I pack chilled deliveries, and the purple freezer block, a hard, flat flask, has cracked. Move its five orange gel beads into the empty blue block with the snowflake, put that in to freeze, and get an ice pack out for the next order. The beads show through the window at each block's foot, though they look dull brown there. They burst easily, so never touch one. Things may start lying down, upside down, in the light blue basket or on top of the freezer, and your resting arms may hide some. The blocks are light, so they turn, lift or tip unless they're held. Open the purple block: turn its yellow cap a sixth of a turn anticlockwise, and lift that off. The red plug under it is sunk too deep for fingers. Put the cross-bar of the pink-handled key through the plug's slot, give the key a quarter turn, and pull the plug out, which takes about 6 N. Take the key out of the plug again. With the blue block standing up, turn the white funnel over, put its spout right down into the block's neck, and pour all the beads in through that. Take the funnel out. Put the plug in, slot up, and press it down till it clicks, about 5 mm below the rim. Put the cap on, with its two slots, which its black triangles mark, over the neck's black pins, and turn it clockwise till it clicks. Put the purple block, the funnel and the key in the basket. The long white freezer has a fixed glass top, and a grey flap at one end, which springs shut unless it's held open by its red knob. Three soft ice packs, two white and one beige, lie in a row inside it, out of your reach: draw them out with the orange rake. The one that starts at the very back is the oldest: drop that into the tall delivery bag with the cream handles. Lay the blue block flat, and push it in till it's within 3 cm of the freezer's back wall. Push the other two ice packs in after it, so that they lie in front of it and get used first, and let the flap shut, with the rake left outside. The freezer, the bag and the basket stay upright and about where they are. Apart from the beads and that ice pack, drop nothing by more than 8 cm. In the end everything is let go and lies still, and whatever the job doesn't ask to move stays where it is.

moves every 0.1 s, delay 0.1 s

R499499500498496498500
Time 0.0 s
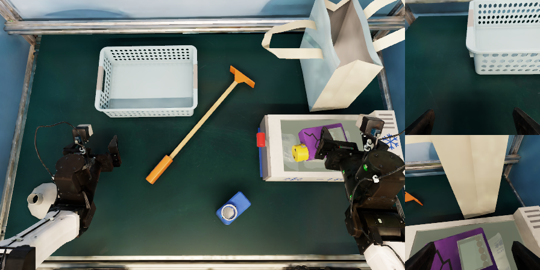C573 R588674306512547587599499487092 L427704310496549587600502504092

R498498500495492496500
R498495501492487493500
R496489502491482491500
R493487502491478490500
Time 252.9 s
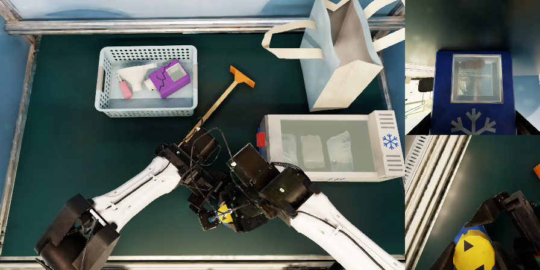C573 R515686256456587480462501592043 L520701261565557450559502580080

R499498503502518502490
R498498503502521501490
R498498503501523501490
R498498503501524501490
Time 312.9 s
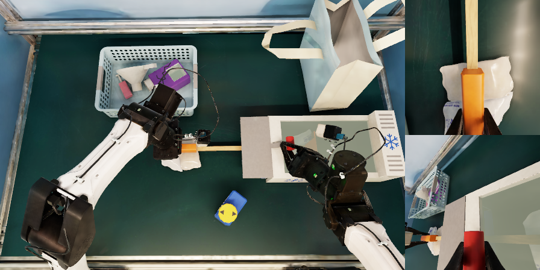C573 R557693302455550574575567501020 L483708303526596499501498400022

R510494506502505503490 L455492492500503500490
R509494506502505503490 L456492489
R509494505502505503490 L453492487
R509494505502505503490 L452491486499503501490
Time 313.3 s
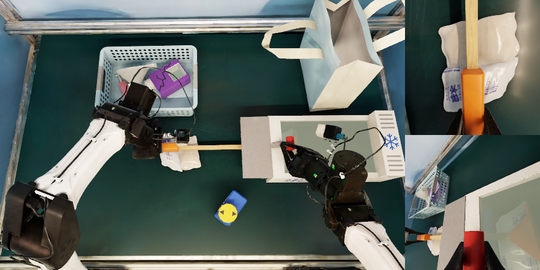C573 R557693302455550574575567501020 L470708304526597499501499400022

R509494505502505503490 L456491487498503501490
R510494505502505503490 L455492487499503501490
R509494505502505503490 L454493487499503502490
R509494505502505503490 L455493486499503502490
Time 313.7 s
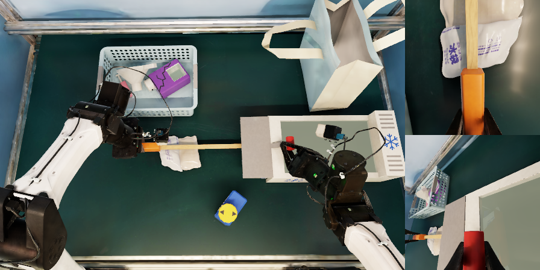C573 R557693302455550574575567501020 L456708304525597499502499400022

R509494505502505503490 L454491489500503503490
R509494506502505503490 L453490490500504503490
R509494505502505503490 L455489491500504503490
R509494505502505503490 L454491491500504503490
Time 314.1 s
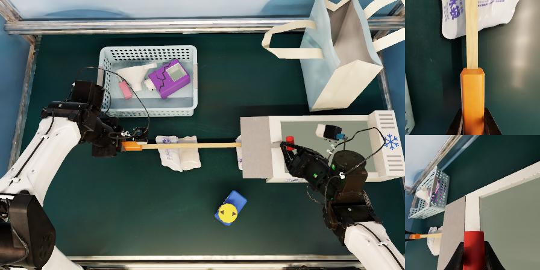C573 R557693302455550574575567501020 L443707305524597500502499400022

R509494505502505503490 L453492491499504503490
R509494505502505503490 L460493492499503503490
R509494505502505503490 L463493490499503502490
R509494506502505503490 L468495488498503502490
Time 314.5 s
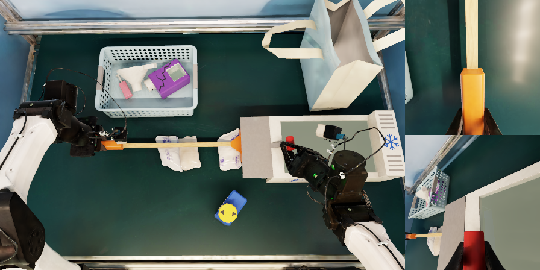C573 R557693302455550574575567501020 L430706305522597501502501400022

R509494506502505503490 L474496487497503502490
R510494505502505503490 L477493487498502502490
R509494505502505503490 L480491487
R509494505502505503490 L488495488
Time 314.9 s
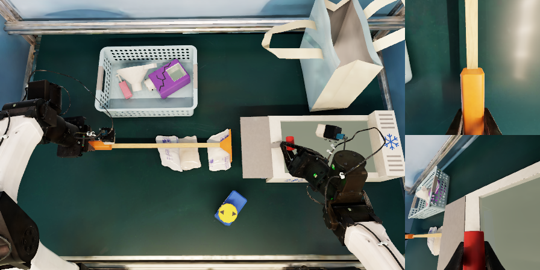C573 R557693302455550574575567501020 L423705304521598502502501400022

R509494505502505503490 L494497490497500501490
R509494505502505503490 L501498492498501500490
R509494505502505503490 L504499494498501498490
R509494505502505503490 L502499494498501498490
R510494505502505503490 L504500495498501497490
R509494505502505503490 L507501496498502495490
R509494505502505503490 L507501496498502495490
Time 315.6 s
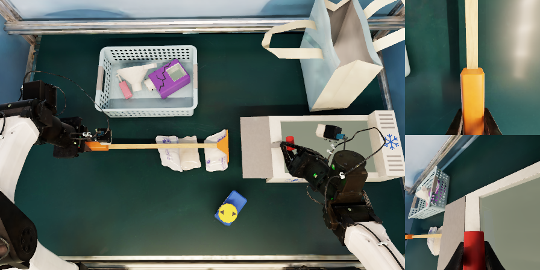C573 R557693302455550574575567501020 L421705304521598501502501400022

R509494505502505503490 L507501495498501495490
R509494505502505503490 L506500494498501496490
R509494506502505503490 L506499494498501496490
R510494505502505503490 L506499494498501496490
R510494505502505503490 L506499494498501496490
R509494505502505503490 L506499494498501496490
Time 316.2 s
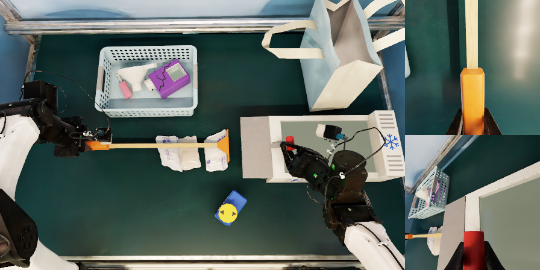C573 R557693302455550574575567501020 L421705305522597501501501400022

R509494505502505503490 L504499494498501497490
R509494506502505503490 L503500495
R509494506502505503490 L501500496
R510494505502505503490 L500500497
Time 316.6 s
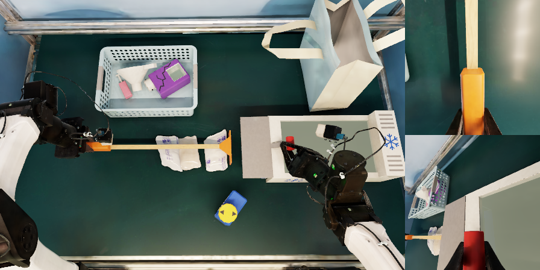C573 R557693302455550574575567501020 L423705304525597500500500400022

R510494506502505503490 L500501498
R509494505502505503490
R509494505502505503490
R509494505502505503490 L499500498499500498490
R509494505502505503490 L498500497499499495490
R509494505502505503490 L495495499498497490490
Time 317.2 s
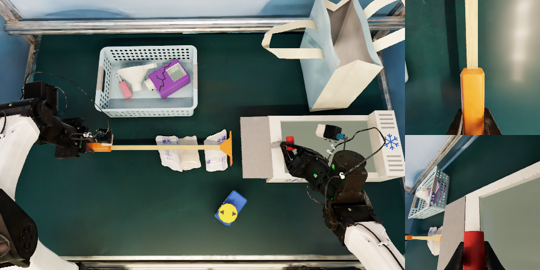C573 R557693302455550574575567501020 L423705303526597499500499400022

R509494505502505503490 L491490503498495487490
R509488507504505497490 L486480506497488485490
R508481509505505492490 L485472508497484484490
R505478508505505485490 L488467502497480483490
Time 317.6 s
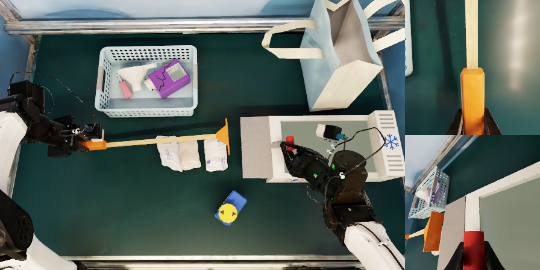C573 R557693302455550574575566501020 L419702304537593500507497400022

R504476508505505479490 L492466497496477483490
R502475507505505476490 L498467487495475485490
R502475507505505475490 L502463482496473487490
R501478507504504475490 L505456477499472490490
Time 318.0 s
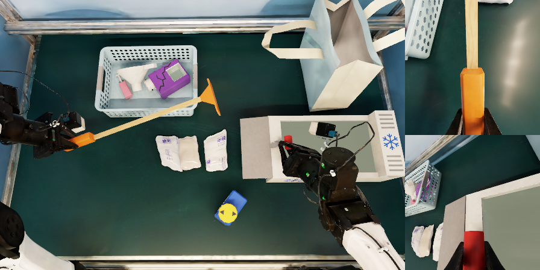C573 R556691302467559574588548501020 L415695304549587506527491404022

R501481507504504475490 L507452473501471492490
R499481507504504475490 L506455471501471493490
R499480507504504475490 L504461470500470494490
R498480508504504474490 L498470472499470495490
